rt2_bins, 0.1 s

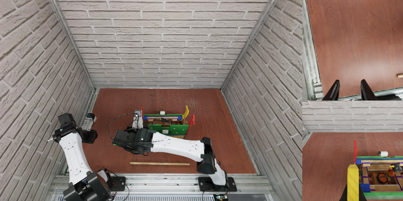R 245 124 271, 89 1 -45, 1 -100 -1, 6. L 210 388 186, 41 -8 -91, -18 -98 0, 31. Camera -118 65 903, 63 0 -78, 0 -100 0

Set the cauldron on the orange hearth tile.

0 128 128 125 128 128 128 255 128 128 128 128 128 128 168
